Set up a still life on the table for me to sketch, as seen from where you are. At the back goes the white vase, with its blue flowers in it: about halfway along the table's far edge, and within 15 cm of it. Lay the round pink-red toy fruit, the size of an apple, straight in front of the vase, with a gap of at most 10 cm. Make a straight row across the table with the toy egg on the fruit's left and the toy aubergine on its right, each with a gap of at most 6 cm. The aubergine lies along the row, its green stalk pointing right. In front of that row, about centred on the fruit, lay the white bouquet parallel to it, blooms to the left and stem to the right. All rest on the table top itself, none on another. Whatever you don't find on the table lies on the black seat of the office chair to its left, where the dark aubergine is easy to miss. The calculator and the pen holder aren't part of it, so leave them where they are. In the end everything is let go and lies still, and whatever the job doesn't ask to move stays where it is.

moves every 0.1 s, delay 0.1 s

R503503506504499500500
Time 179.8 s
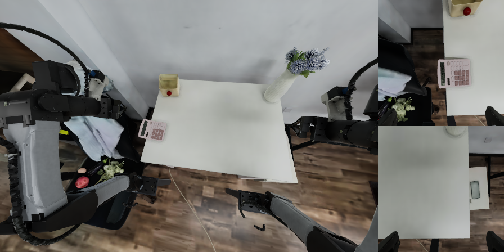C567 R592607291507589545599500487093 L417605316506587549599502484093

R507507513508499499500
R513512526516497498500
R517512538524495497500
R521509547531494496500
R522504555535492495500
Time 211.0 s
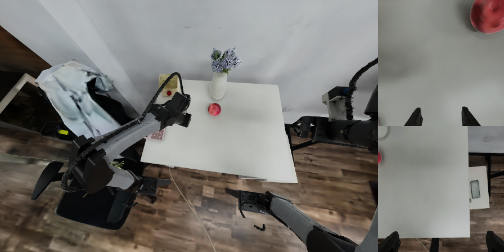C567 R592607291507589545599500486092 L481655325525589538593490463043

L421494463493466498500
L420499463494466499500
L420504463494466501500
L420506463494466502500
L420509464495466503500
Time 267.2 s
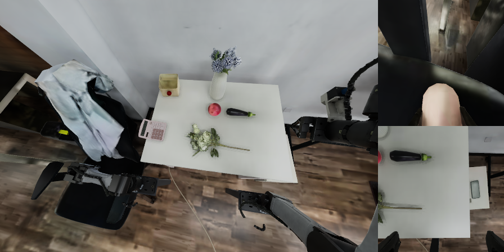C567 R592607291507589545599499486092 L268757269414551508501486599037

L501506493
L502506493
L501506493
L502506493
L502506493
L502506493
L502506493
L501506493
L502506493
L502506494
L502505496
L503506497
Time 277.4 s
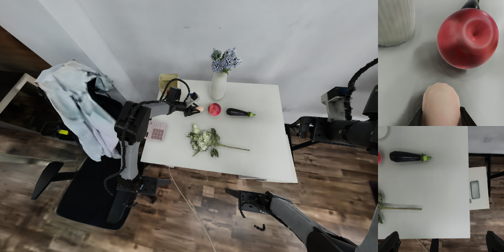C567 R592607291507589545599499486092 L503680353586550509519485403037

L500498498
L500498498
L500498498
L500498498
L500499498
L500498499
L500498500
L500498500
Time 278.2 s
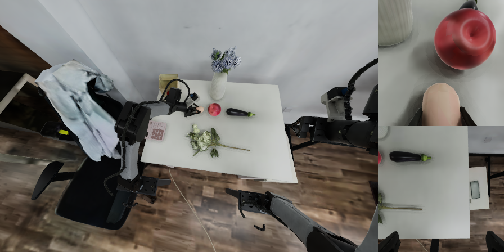C567 R592607291507589545599499486092 L503680352586550509519484403037

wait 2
L500500500
L500502500
L500502500
L499503500
L499503499500500500531
L499503499499500500531
L499503499499500500528
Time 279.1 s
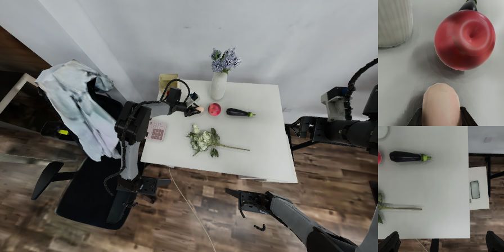C567 R592607291507589545599499486092 L503680352587549509519485403052

L499502500
L499502500
L499502500
L499503500
L493494501
L487486501
L478473499499499501500
L470459499500498502500
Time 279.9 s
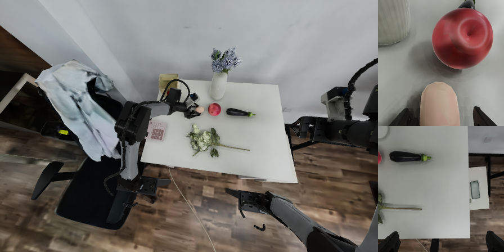C567 R592607291507589545599499486092 L502680351586550507518482403067

L457440495501492506500
L450427490501487509500
L445427482497482513509
L442433480494478517509
L438445476489475519514
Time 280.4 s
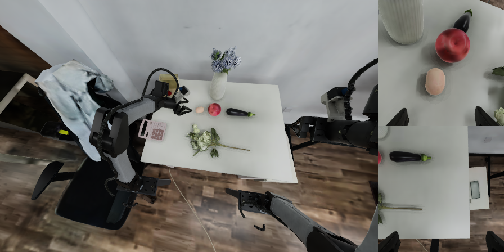C567 R592607291507589545599499486092 L487658348582555517531482407073

L435454472486473520509
L431459468485471519514
L430459467486470518509
L428456467490469517505
L427453468493469516500
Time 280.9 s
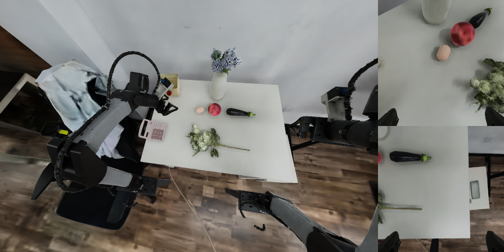C567 R592607291507589545599499486092 L466638339562572531561481423092

L426452467495469516500
L425453466495468516500
L424455463495468515500
L423456460494468515500
L424457457493468514500
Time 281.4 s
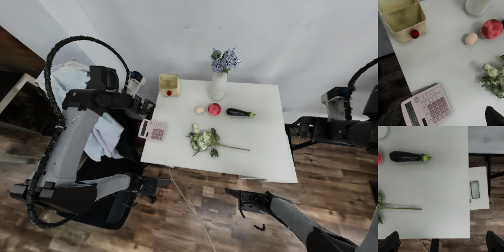C567 R592607291507589545599499486092 L440619330536580547587489451092

L428458456492469514500
L441467458492475512500
L453476462493480510500
L473491473494489507500
L487499485495495505500
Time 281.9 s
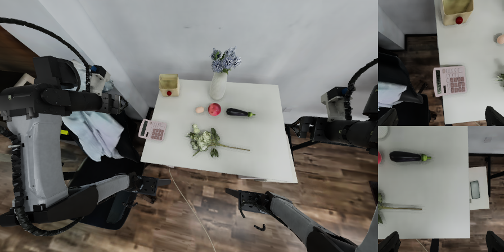C567 R592607291507589545599499486092 L418605320512585551598498481092

L494500491497498503500
L494498494499498503500
L494497494500498503500
L494496494500498504500
L494496494500498504500
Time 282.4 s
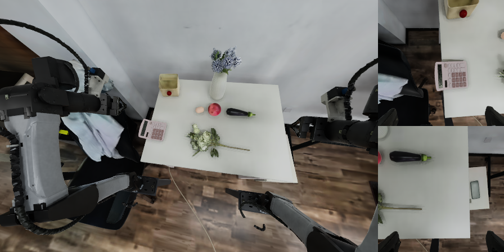C567 R592607291507589545599499486092 L417606319511587548598498483092

L494496494500498503500
L493496494500498503500
L494496494500498503500
L494495494501498503500
L495495494501498503500
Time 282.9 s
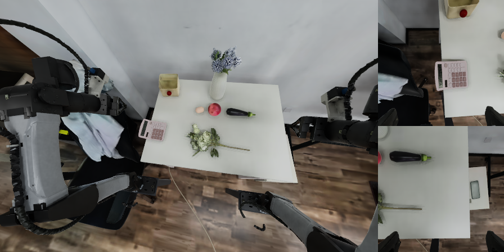C567 R592607291507589545599499486092 L417606319510587548598498483092

L494496494501498503500
L495495494501498503500
L494495494501498503500
L495495494501498503500
L494495494501498503500
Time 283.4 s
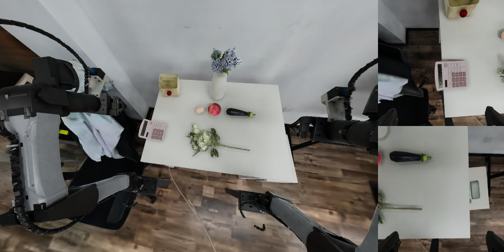C567 R592607291507589545599499486092 L417606319510587548598498483092

L494496494501498503500
L494495494501498503500
L495495494501498503500
L495496494501498503500
L494495494501498503500
L494495494501498503500
L494495494501498503500
L495495494501498503500
done
